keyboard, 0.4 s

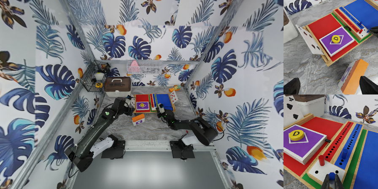R 168 782 439, -49 32 81, 85 -1 52, 9. L -97 629 370, 37 68 63, 86 0 -51, 89. Camera 899, 1 78 63, 100 -1 0

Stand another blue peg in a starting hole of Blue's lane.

R> a1 r7 w3 i1 x9
